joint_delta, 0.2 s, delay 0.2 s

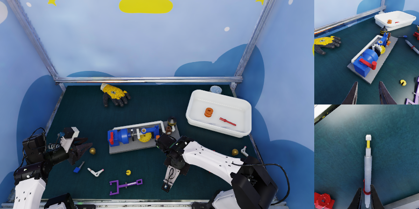R joints 46 82 51 -59 3 -105, 167 -149 62, 5 -3 -100, 50 87 0, 12. L joints 18 42 32 -32 56 36, 233 235 198, 65 -66 -38, -71 -70 -1, 33. Camera -125 -58 883, 64 -1 -77, -1 -100 0

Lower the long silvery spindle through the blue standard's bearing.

R571507444576582566524 L500500500500500500501
